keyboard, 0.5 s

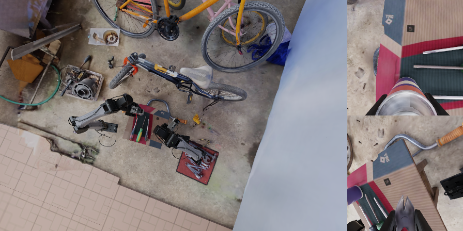R -57 1080 3, -17 90 40, 66 40 -64, 27. L -256 1090 116, 55 82 -14, -24 -1 -97, 50. Camera 1445, 1 100 8, 100 -1 0

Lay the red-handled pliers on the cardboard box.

R> a51 f35 s39 q21 l17 x27 L> x42
